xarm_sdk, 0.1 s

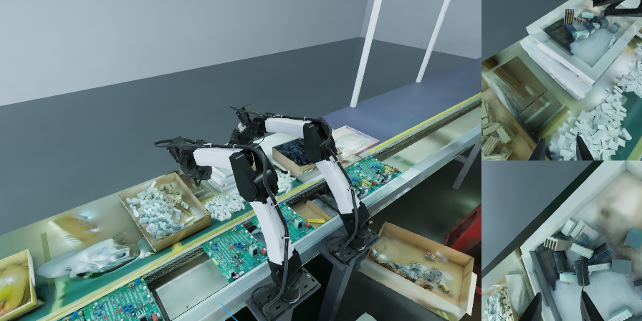R 602 -50 151, 65 19 -74, -40 -74 -55, 35. L 496 159 160, 50 -51 -70, -67 -74 5, 27. Camera -310 550 824, 67 -48 -56, -58 -82 0
right.set_servo_cartesian([602.0, -50.0, 151.5, -143.4, -23.7, -44.9])
right.set_gripper_position(320)
left.set_servo_cartesian([495.6, 159.0, 160.2, 176.0, -45.3, -39.6])
left.set_gripper_position(253)

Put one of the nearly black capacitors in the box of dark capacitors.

right.set_servo_cartesian([607.6, -52.4, 135.6, -144.6, -23.7, -46.2])
right.set_gripper_position(308)
left.set_servo_cartesian([497.6, 155.2, 185.3, 180.0, -47.9, -43.9])
left.set_gripper_position(251)
